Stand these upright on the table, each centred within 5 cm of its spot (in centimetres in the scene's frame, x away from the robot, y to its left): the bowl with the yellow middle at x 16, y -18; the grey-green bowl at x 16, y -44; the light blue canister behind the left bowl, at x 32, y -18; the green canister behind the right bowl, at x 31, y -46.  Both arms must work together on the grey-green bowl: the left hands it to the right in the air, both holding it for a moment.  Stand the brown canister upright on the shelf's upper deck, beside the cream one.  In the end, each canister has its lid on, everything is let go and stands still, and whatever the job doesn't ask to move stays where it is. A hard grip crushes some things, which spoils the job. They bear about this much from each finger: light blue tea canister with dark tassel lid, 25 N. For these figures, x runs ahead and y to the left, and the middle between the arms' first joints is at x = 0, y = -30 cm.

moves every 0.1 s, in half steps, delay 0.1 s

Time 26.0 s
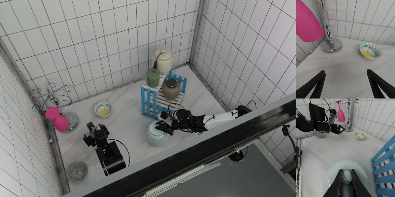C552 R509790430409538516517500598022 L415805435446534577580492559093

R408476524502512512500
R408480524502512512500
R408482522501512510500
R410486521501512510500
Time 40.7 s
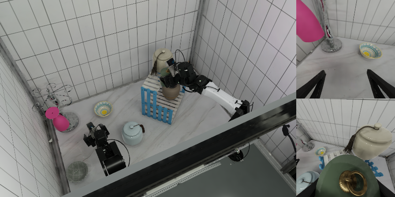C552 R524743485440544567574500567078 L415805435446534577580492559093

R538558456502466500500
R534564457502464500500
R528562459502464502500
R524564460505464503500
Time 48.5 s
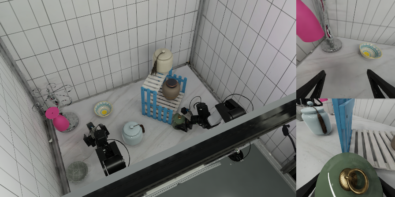C552 R545822458412544521524503597092 L415805435446534577580492559093

R498494500
R500482500
R500470498
R500454498
R499446496
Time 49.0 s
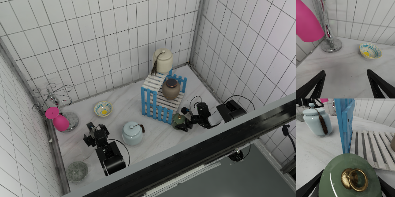C552 R545820458412543521524502597092 L415805435446534577580492559093

R503446493
R505448491
R506436489491500497500
R509422491491500495500
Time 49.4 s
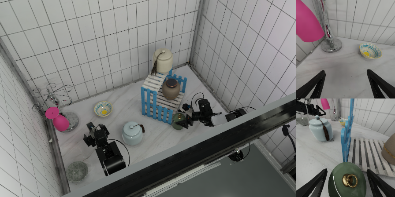C552 R545809459411540522524499597092 L415805435446534577580492559093

R516416500491508497500
R522418509492514499500
R530446524492524499500
R534466537492534501500
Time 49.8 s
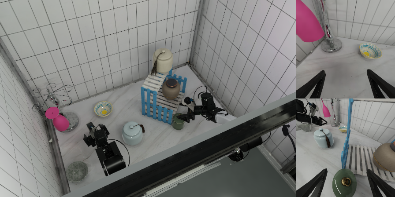C552 R546793460411538525526497596092 L415805435446534577580492559093

R537480557497544505500
R537478573501552508500
R532476582508556511500
R527478585510558513500
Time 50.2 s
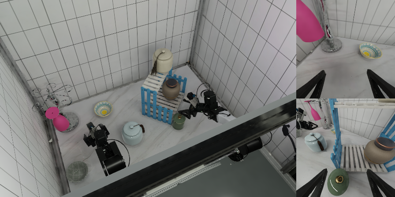C552 R550790467416537540542499591092 L415805435446534577580492559093

R517486584512556512500
R510488583512556514500
R502486585515558516500
R503482587519560517500
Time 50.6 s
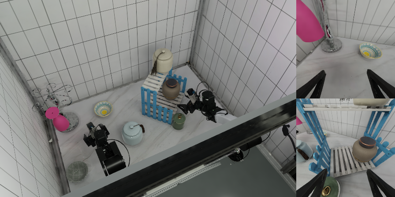C552 R550791477426534559562499578092 L415805435446534577580492559093

R508476570518550515500
R514472565518548515500
R515468558518546515500
R508472553516542516500
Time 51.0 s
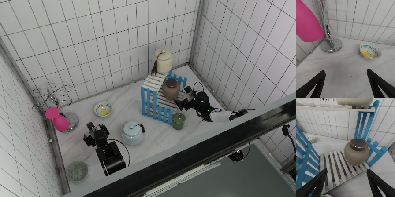C552 R548792486438529573576498565092 L415805435446534577580492559093

R509472549516538514500
R511462545516534516500
R508456541518530515500
R506454538518528515500
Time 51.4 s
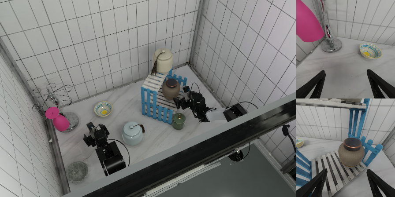C552 R548794491448527581584498554092 L415805435446534577580492559093

R503458534516526514500
R505460534514526512500
R504462530514522512500
R507464523512518510500
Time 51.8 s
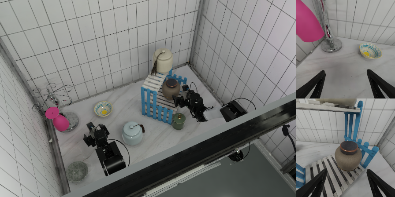C552 R547793495455523586588498547092 L415805435446534577580492559093

R508468515512514510500
R506468511510510511500
R504468512509508509500
R503472510509508509500
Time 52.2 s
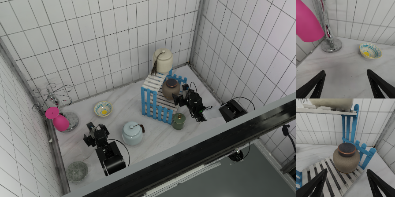C552 R547792496457521588590498544092 L415805435446534577580492559093

R503476508507506507500
R503484506505504505500
R501492504
hold
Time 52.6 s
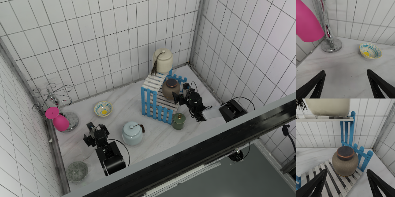C552 R548789497459517590591499541092 L415805435446534577580492559093

hold
hold
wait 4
R488510514
R476516530
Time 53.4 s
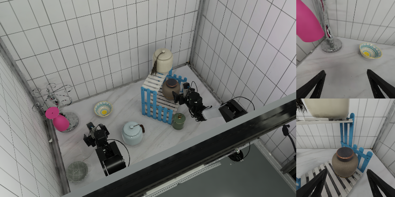C552 R547789498460516590591500541092 L415805435446534577580492559093

R465518552
R463514562
R464504570
R468500569
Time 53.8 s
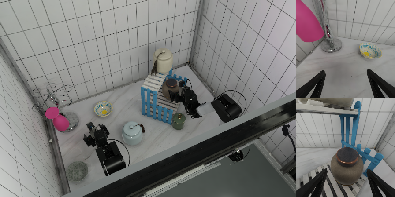C552 R541794506460519590591499541092 L415805435446534577580492559093

R479498560
R485498549
R487502538
R489504536
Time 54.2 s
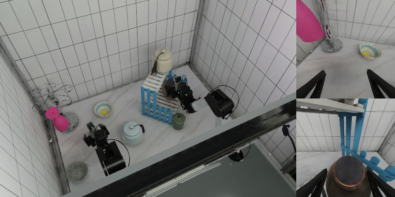C552 R537794515460517590591500541092 L415805435446534577580492559093

R496504525
R502504514
R505504505
R505504503
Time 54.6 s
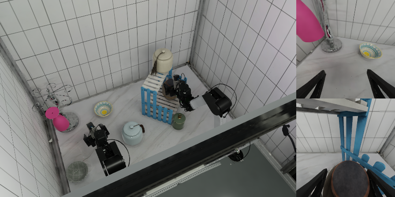C552 R535794519460516590591500541092 L415805435446534577580492559093

R505504503500500498492
R505504503500500498492
R502504502500500498484
R500502500500500498484
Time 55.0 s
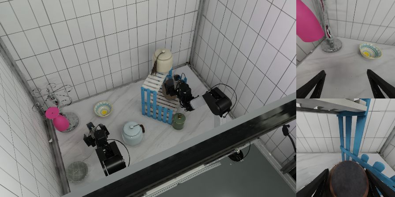C552 R536794519460517590591500541083 L415805435446534577580492559093

R500502500500500498484
R496502499500498498484
R498502498500500498484
R498502498500500498492
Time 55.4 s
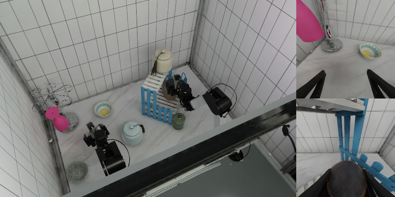C552 R536794519460517590592500540072 L415805435446534577580492559093

R498502498500500498492
R498488500502500500492
R498474500507500503490
R496460503509500505490
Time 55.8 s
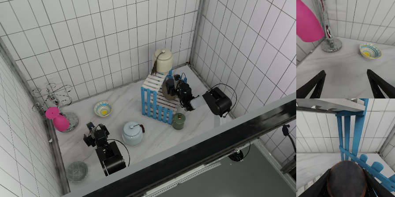C552 R536794519460517590591500540072 L415805435446534577580492559093

R494448501511500506490
R494436503513500508490
R494422501516500512490
R494424501516500512490
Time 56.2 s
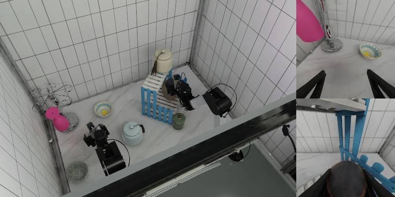C552 R536794520460517590591499540072 L415805435446534577580492559093

R496424499518500512490
R496426499518500512490
R496424499518500512490
R496424499518500512490
R496424499518500513490
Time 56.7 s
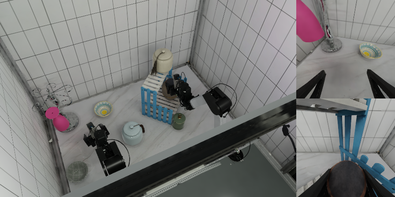C552 R536794520460518590591499541072 L415805435446534577580492559093

R496426499518500513490
R496428499518500513490
R496436501516500514490
R499450504514500512490
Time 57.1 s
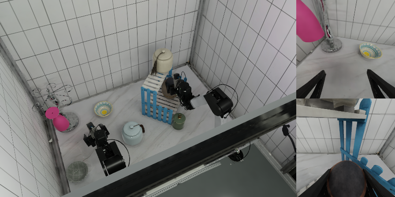C552 R535790519459516590591499541072 L415805435446534577580492559093

R499468506509500509490
R501484504505500505490
R502494502
hold
